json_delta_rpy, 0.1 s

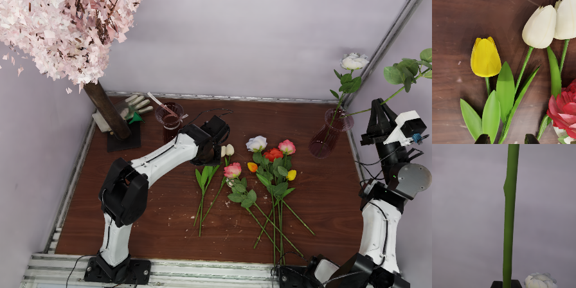R 347 -380 466, 87 25 42, 19 -97 17, 2. L 370 40 108, 28 -8 -96, -5 -100 7, 28. Camera -91 4 959, 53 1 -85, 4 -100 1

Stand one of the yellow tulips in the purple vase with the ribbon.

{"right": {"grip": 0.00}, "left": {"position": {"x": 1.4, "y": -0.1, "z": -1.8}, "rotation": {"roll": 0.5, "pitch": 0.5, "yaw": 0.5}, "grip": 0.31}}
